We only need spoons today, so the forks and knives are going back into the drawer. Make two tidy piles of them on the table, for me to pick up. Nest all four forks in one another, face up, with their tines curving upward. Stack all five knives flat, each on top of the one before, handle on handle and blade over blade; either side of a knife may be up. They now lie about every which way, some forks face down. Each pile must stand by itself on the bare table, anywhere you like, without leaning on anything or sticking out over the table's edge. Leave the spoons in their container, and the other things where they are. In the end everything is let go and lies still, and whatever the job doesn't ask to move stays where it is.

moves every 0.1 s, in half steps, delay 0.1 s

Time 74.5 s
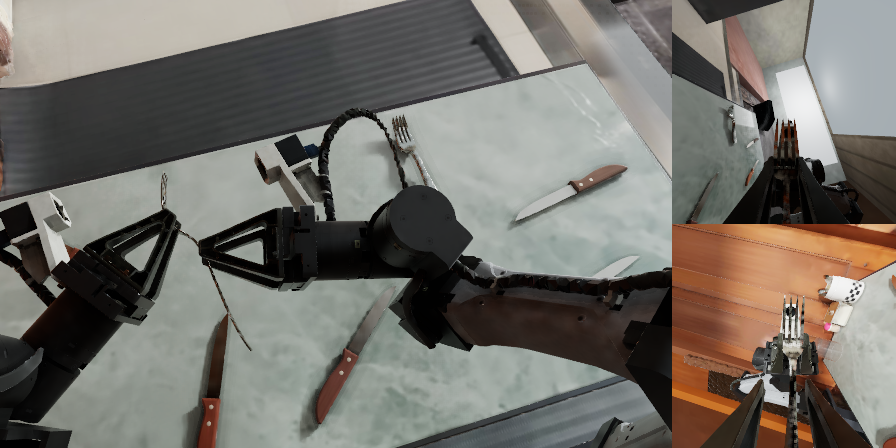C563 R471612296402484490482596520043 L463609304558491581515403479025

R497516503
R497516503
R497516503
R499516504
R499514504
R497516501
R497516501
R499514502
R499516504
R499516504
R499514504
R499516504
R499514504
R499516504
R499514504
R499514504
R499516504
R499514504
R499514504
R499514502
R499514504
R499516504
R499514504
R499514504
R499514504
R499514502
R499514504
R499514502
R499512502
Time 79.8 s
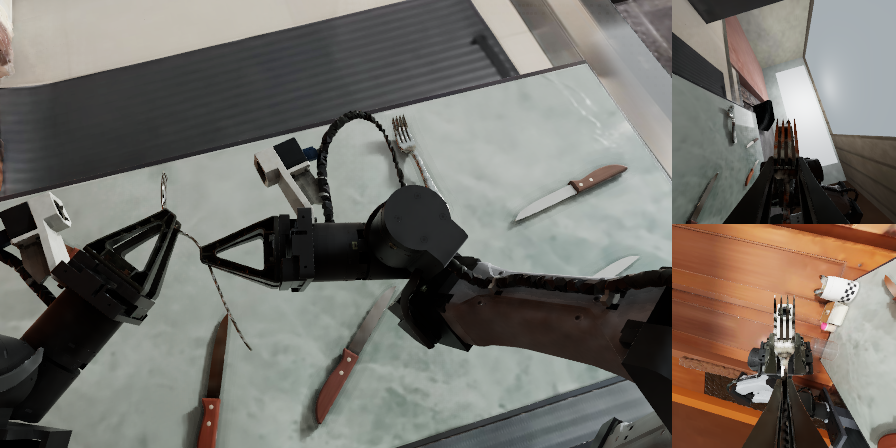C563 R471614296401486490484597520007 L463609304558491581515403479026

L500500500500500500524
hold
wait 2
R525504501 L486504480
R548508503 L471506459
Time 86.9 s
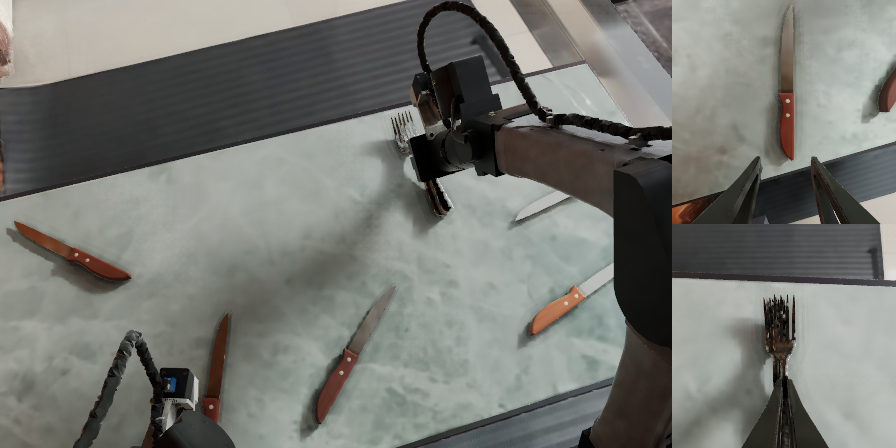C563 R537673363483587547595501532007 L463666255500594534600501497052

R494496500
R496496500
R496496500
R496496499
R496496500
R496496500
R496496500
R496496500
R496496500
R497496501
R497496501
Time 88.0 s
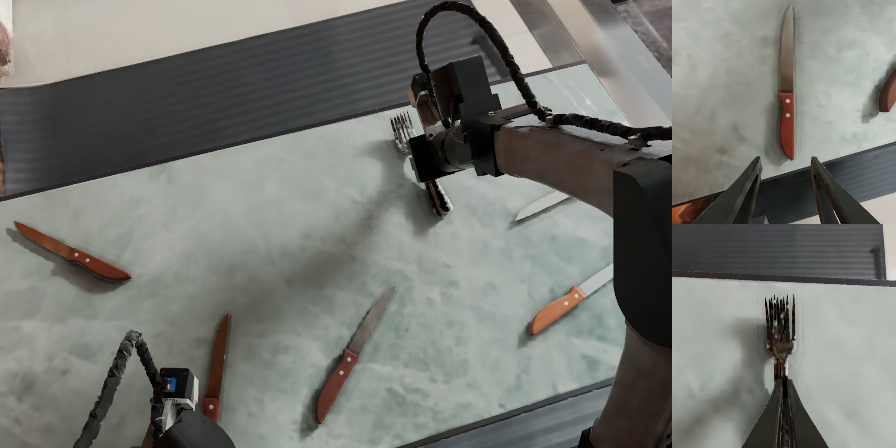C563 R536673362482587546595502532007 L463666255500594534600501497052

R499496502
R501496503
R501496503
R496496500 L502514505
R491496501502498501495 L502530511
R491496501 L504546517
R495494502 L506554524
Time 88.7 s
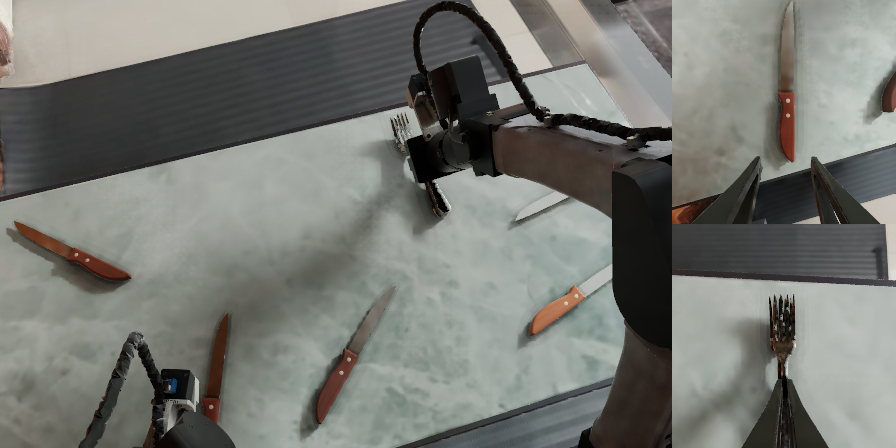C563 R535673362482587546594502533007 L463668255500594534600501497052

R499496502 L507548526
R501496503 L510540530
R501496503 L512530526504502495500
R500494504 L510526523
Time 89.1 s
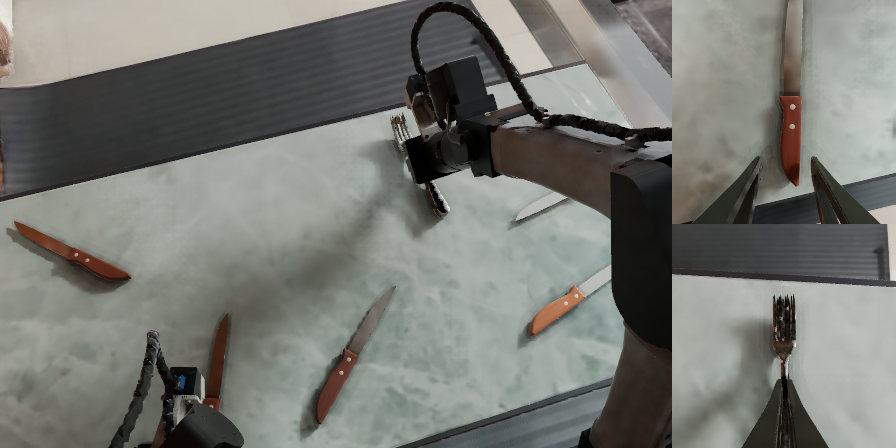C563 R535673362482587545594502534007 L462676257498594533600502499052

R501496503 L509518516
R500496504 L508512512
R501496503 L506508507
R501496503 L505508504
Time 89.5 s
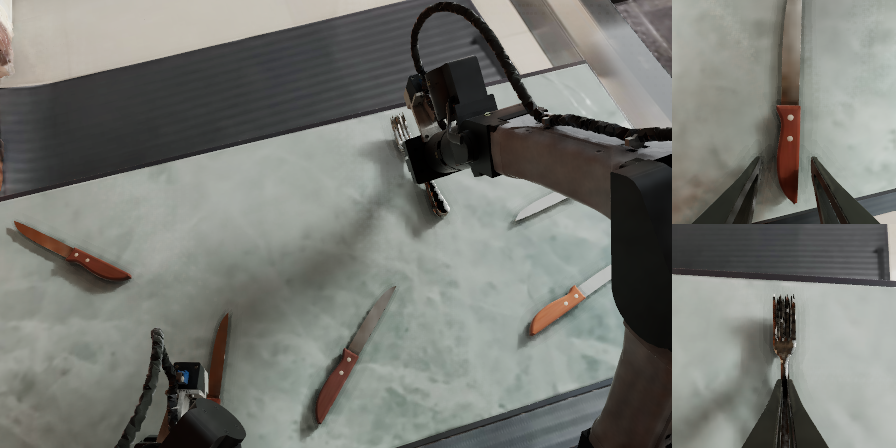C563 R535673362482587545594502534007 L463678259499594535600501500052

R501496503 L504508501
R501496503 L502508501
R501496503 L502508501
R501496503 L502508501
R501496503 L502508501
R501496503 L502508501
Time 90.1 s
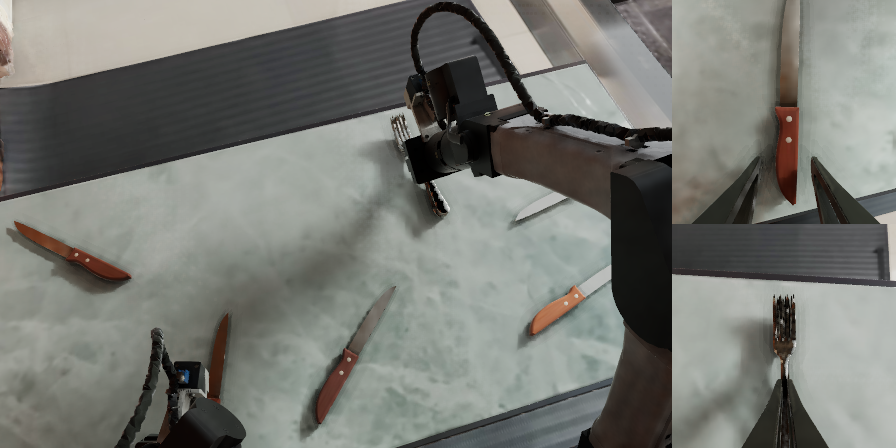C563 R535673362482587545594502534007 L463678260500594535600501499052

R501496503 L502508501
R501496503 L502506501
R501496503 L502502501
R501496503 L503502499
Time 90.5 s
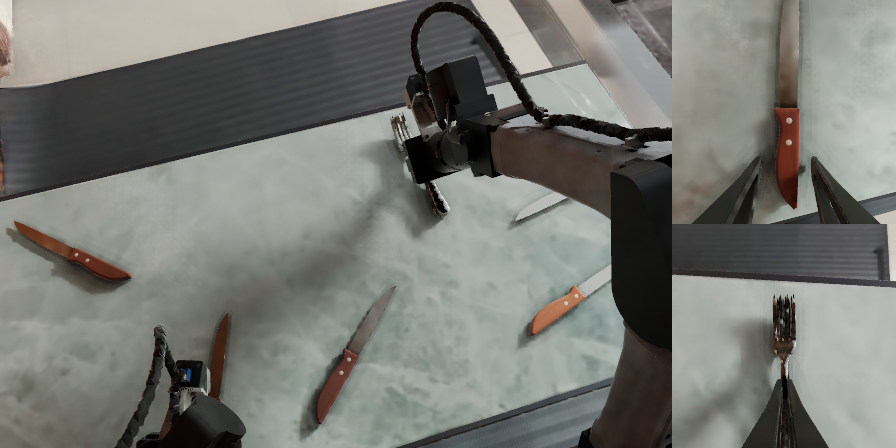C563 R535672362482587546594502534007 L463678260500594534600501498052

R501496503
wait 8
R501496503
R501496503
R501496503
R499496502
R499496502
R499496502
hold
R499496502
hold
hold
hold
hold
hold
R501498498500500500529 L500500500500500500460
R501500498500500500529 L500500500500500500460
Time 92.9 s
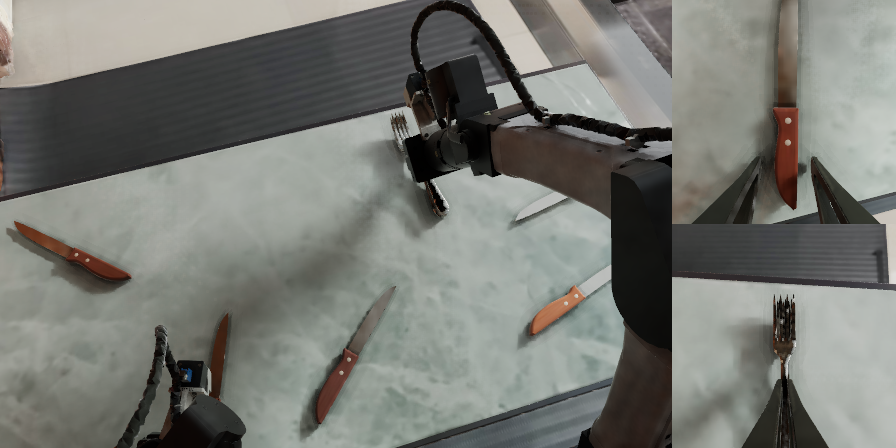C563 R535672362481587546594502534010 L463679260500594534600500498043

R501500498500500500521 L500500500500500500467
L500500500500500500480
L500500500500500500480
L500500500500500500480
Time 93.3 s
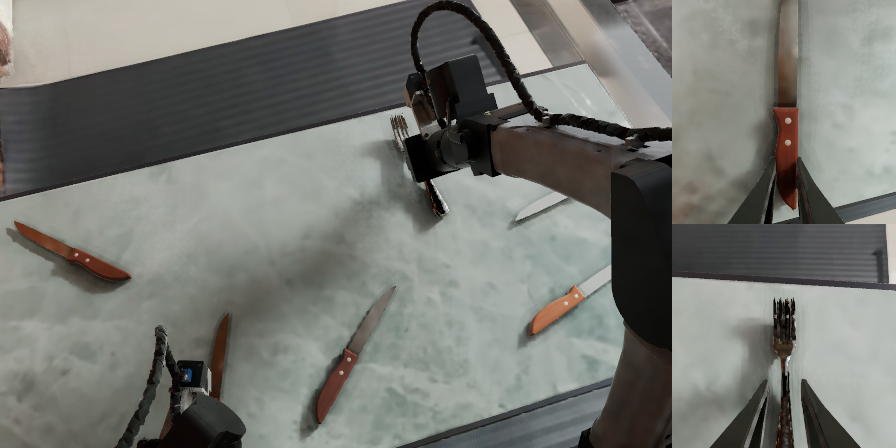C563 R535672362481587546594502534035 L463679260500594534600500498021

R502478494 L503476503
R503456493 L507452505
R517422472498510499514 L524412520500506500490
R530394456496520499514 L542374535503514499490
R556418416486546497508 L578390560505534498490
R577458388476570495500 L598426569502552501490
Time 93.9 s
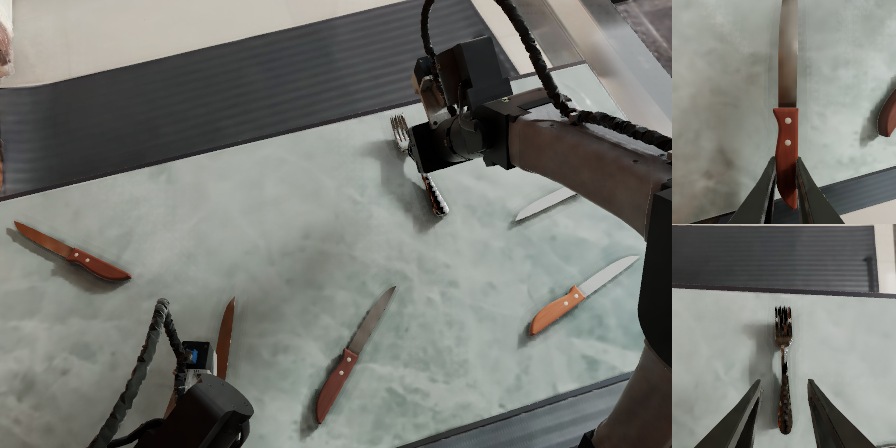C563 R536659359482586549595502530048 L468667264502594535600500495021

R593508362465588495500 L607478569495564507490
R602548344456596496500 L610502570493570506490
R606556339456602498500 L604508559497562501490
R607546342461606502500 L595508547501554498490
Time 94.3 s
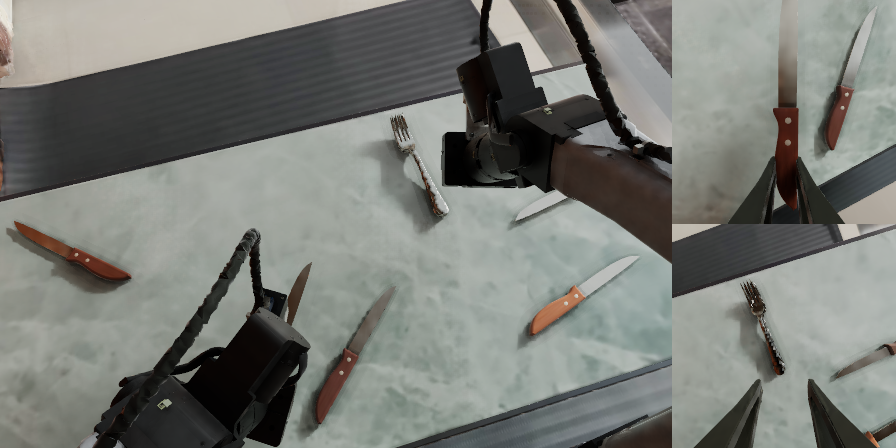C563 R548654342498590543600505494048 L484664275509595531595501468021

R607536344464608504500 L572512525503536497490
R607532344467608507500 L553516512506522496490
R603532349467604507500 L531504508507512494490
R597534353469598508500 L522496510507506494490
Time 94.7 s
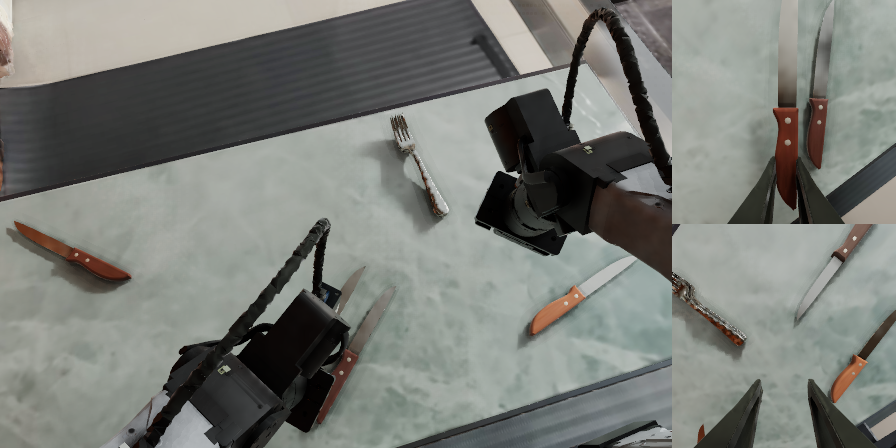C563 R561657322510596527585506448048 L493668278513595528588502452021

R579540372472580506500 L512494509504504495490
R563546385476564508500 L509496505
R540550412479542505500 L507496505
R525548435484524502500 L507498503
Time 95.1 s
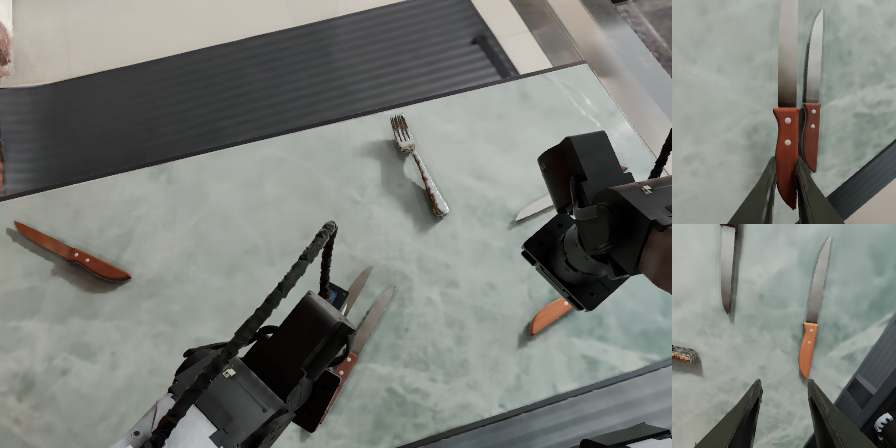C563 R573660306513598516559505419048 L495668278515594529587501451021

R512536457487512499500 L507498503
R509526471490508498500 L507498503
R506516479490506498500 L505498504
R508514479490506498500 L503498503
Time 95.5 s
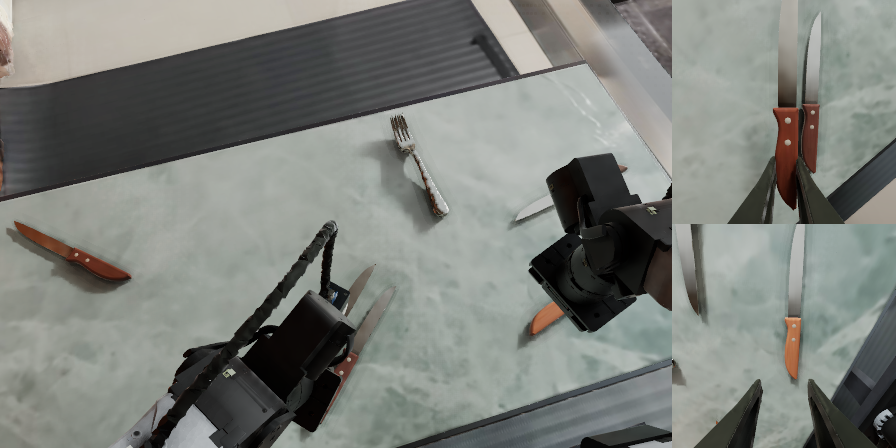C563 R575664302512598513554504416049 L495668279516594530587501451021

R507514477490506498500 L503498503
R507514477490506498500 L504498501
R507514477490506498500 L504498501
R507514477491504496500 L504498501
R507514477489504496500 L503498503
R509514478489504496500 L504498501
R509514478489506496500 L504498501
R509514478489506496500 L504498501
R509514478489504496500 L503498503
R509514478489504496500 L520508493
R509514478489504496500 L536518484
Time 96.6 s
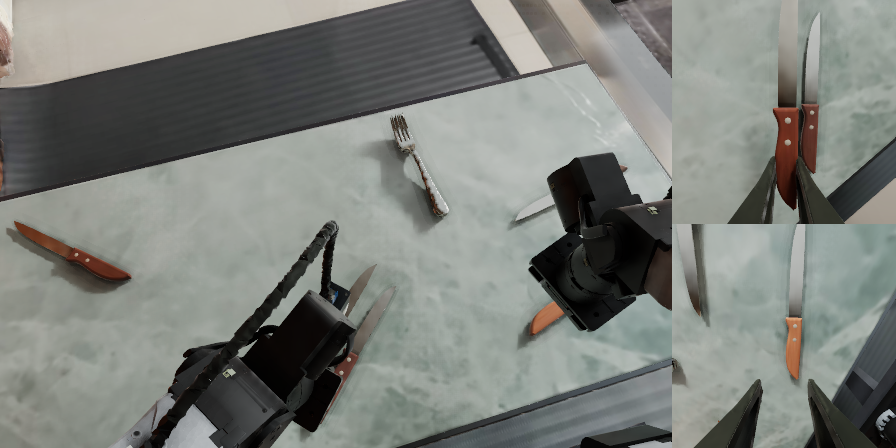C563 R575664302512598513554505416049 L495668279516594530587501450021

R509514478489504496500 L543528478
R509514478489504496500 L543534478
R509514478489504496500 L525532490
R507514477489504496500 L512530502503492499490
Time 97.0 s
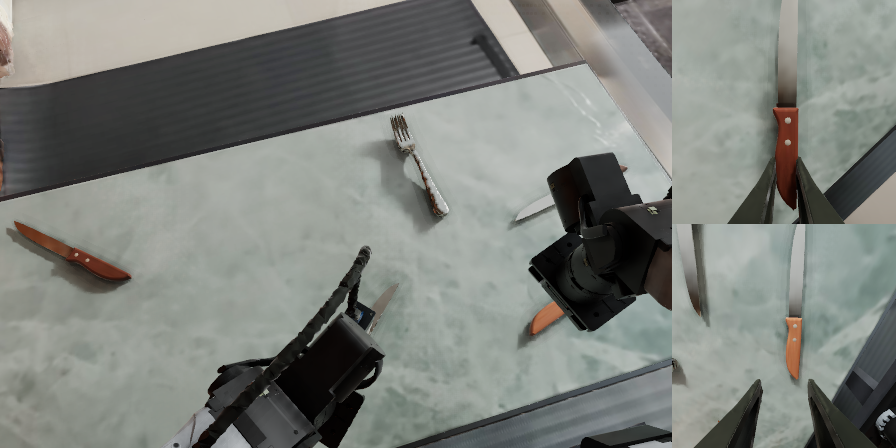C563 R575664302512598513553505416049 L502672274518594528584500446021

R507514477489504496500 L501518509504492500490
R509514478489504496500 L498508510504494500490
R509514478491504496500 L498500510504494500490
R508514479491504496500 L499498508504494500490
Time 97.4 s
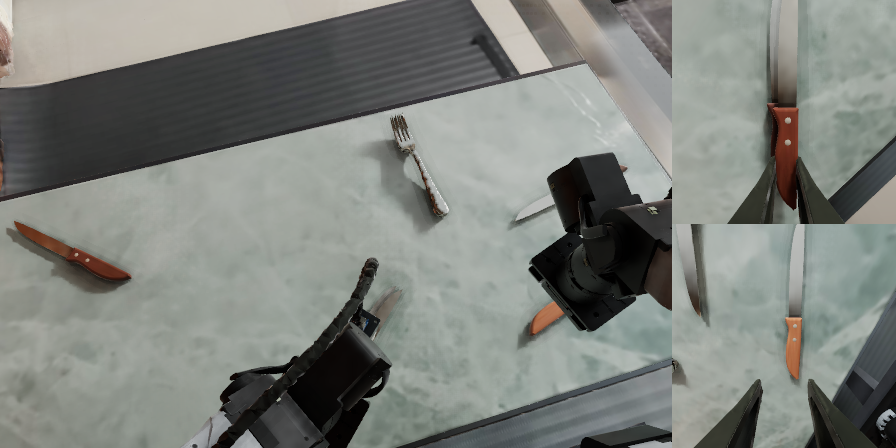C563 R575664302512598513553505415049 L503675273518594528585500447021

R508514479491504496500 L497498507502494501490
R508514479491504496500 L497500507502494501490
R508514479489502496500 L496500505502494501490
R509514478489502496500 L496500505502494501490
R509514478489502496500 L496500505502494501490
R508514479491502496500 L498500506
R508514479491502496500 L496500505
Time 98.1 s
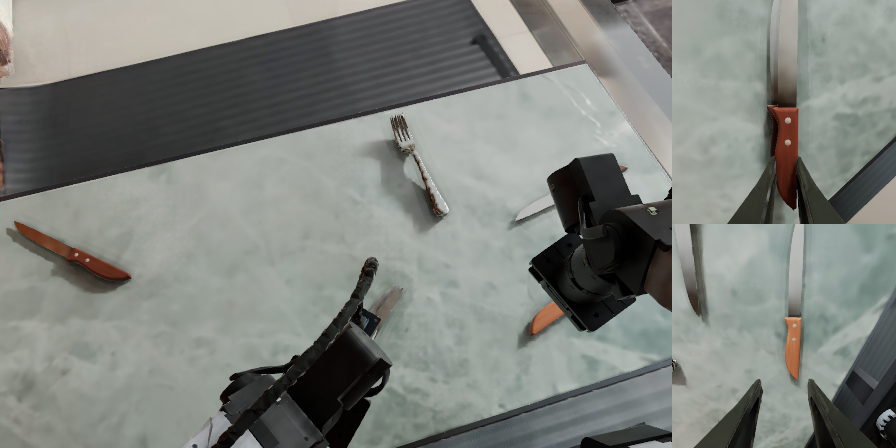C563 R575664302512598513553505415049 L503675274518594528585499447021

R508514479489502496500 L496500505
R508512479491502496500 L496500505
R508512479491502496500 L498500506
R508512479491502496500 L498500506
R508512479491502496500 L499500504
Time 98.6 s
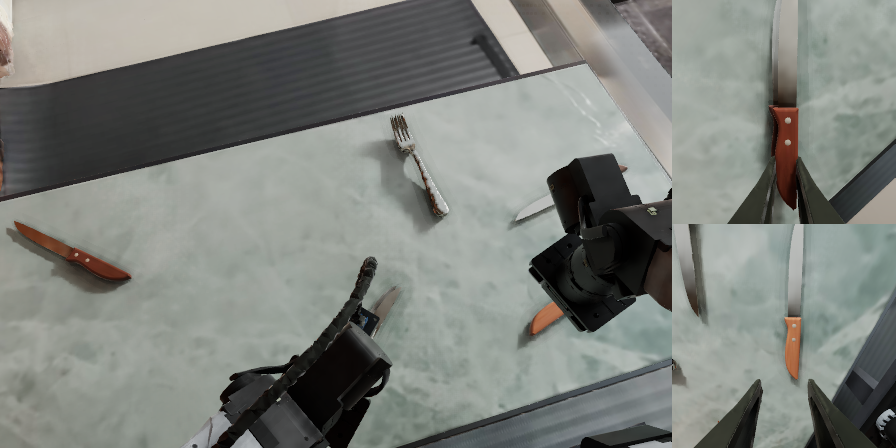C563 R575664302512598513553505415049 L503675274518594529585500448021

R508512479491502496500 L499500504
R507512481491502496500 L499500504
R505508487493502497500 L499500504
R505506491494502498500
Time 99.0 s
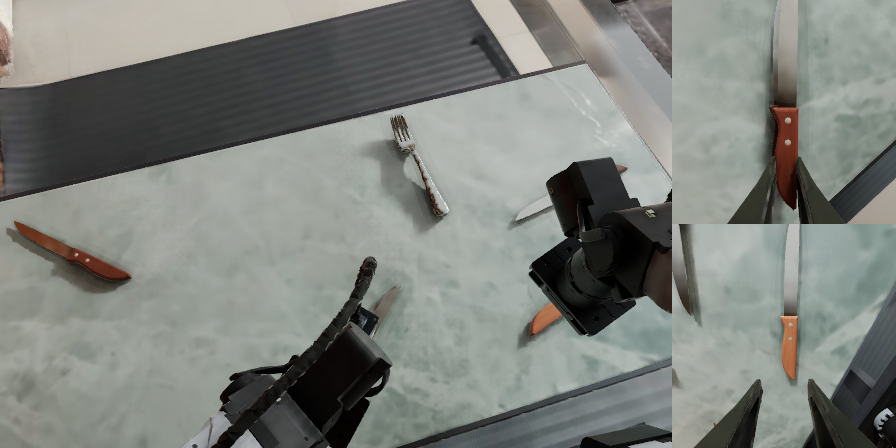C563 R575665301512599511553503415049 L503675274518594529586500448021

R505504493
R505504493
R502504494
R502504494
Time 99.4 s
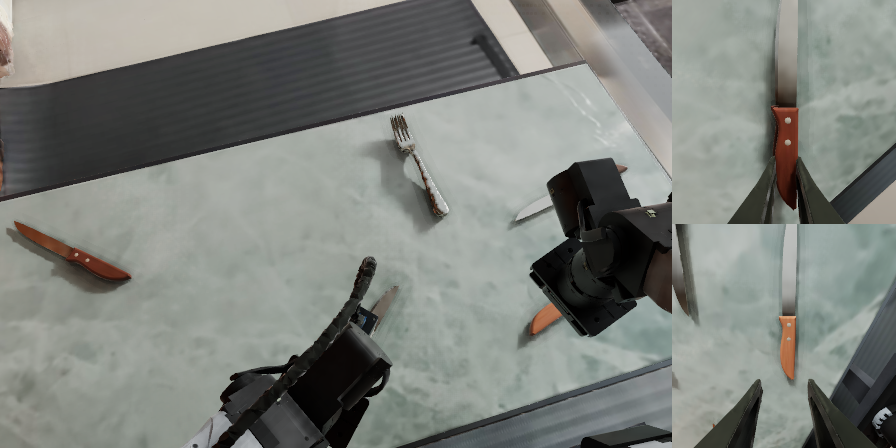C563 R575665300512599510553502415049 L503675274517594529586500449021

R502504494
R502504494
R502504494
R502504494
R503502497
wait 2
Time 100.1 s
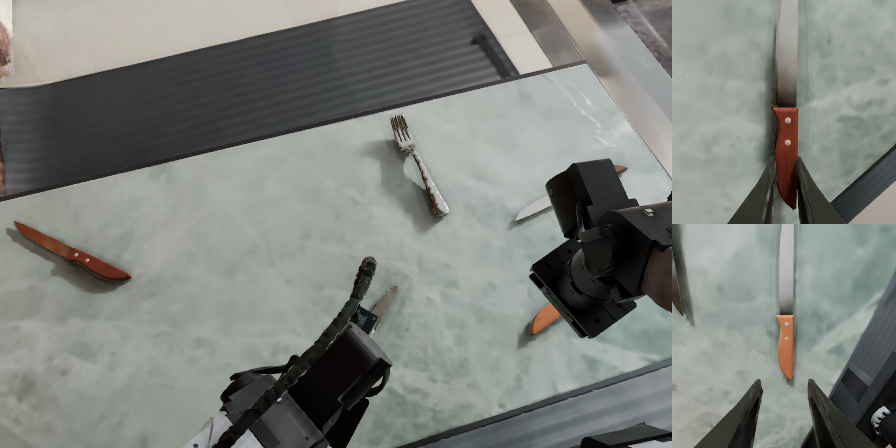C563 R575665300512599509552501415049 L503675274517594529586500449021

R506516502 L499498504
R507532503 L498498506
R510548506 L498498506
R510552512 L498498506
R507546520507496498500 L499498504
